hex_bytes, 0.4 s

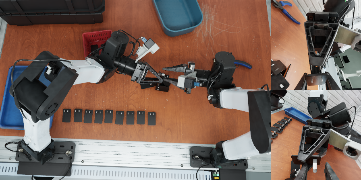R 115 736 256, -98 12 15, 7 -51 86, 31. L 90 746 244, 93 17 -33, -2 -86 -51, 29. Camera 855, 2 96 26, 100 -2 0

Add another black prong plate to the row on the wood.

8067FC7FF7ED7F3804C00800800800800800800C37
